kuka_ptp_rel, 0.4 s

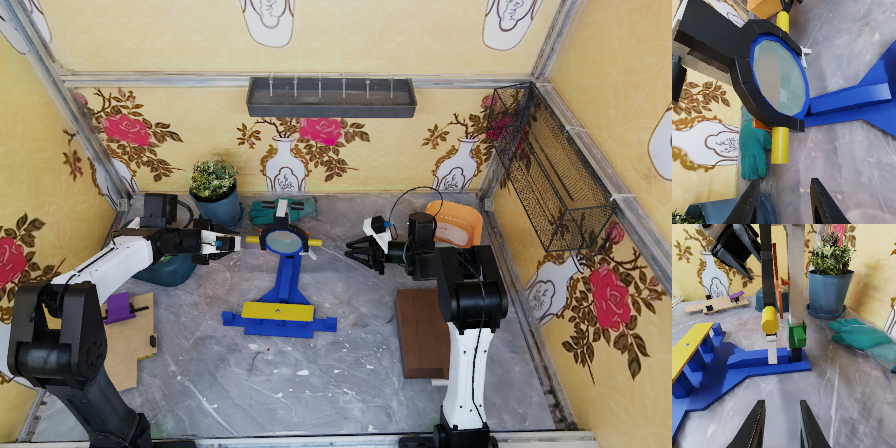R joints 2 124 66 29 -76 -26, 444 -122 115, 17 98 -13, 98 -18 -3, 24. L joints -3 102 71 -19 45 90, 432 163 169, 41 -73 -55, -76 5 -64, 36. Camera -133 -62 902, 64 -2 -76, -2 -100 1

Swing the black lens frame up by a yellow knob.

R: PTP_REL {A1 1.87, A2 -6.48, A3 -9.74, A4 15.32, A5 4.05, A6 11.85}
R: GRIP(7.6)
L: PTP_REL {A1 0.01, A2 0.09, A3 0.09, A4 -0.04, A5 -0.09, A6 0.02}
L: GRIP(35.8)
